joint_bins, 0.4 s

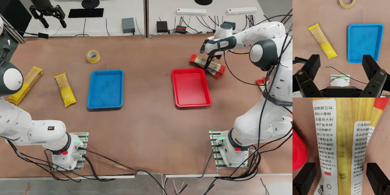R joints -1 31 5 -112 -5 143 -53, 614 -488 39, 0 0 -100, 87 -50 -1, 83. L joints 3 2 -5 -87 0 87 -3, 556 499 482, -1 2 -100, 0 -100 -2, 83. Camera -184 5 1073, 44 1 -90, -2 -100 -2

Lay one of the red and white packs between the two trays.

128 128 128 129 128 128 128 255 128 128 128 128 128 128 128 255
